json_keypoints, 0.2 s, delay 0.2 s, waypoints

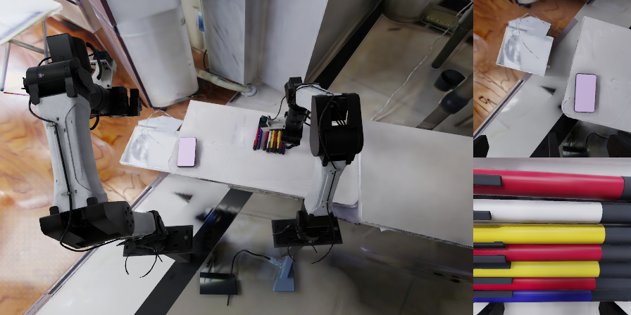R 339 -224 14, 0 0 -100, 97 -24 0, 74. L 280 269 304, 47 -2 -88, -1 -100 2, 94. Camera -159 -13 841, 46 -1 -89, -5 -100 -1
{"right": {"points": [339.6, -224.3, 133.7, 293.5, -212.5, 13.9, 385.0, -235.4, 13.5]}, "left": {"points": [224.0, 271.6, 409.6, 279.6, 211.9, 304.6, 281.1, 326.4, 302.8]}}

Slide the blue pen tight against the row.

{"right": {"points": [341.9, -212.6, 133.7, 294.1, -199.9, 14.5, 385.8, -224.0, 12.9]}, "left": {"points": [223.9, 271.6, 409.8, 279.6, 211.9, 304.8, 281.1, 326.5, 303.0]}}
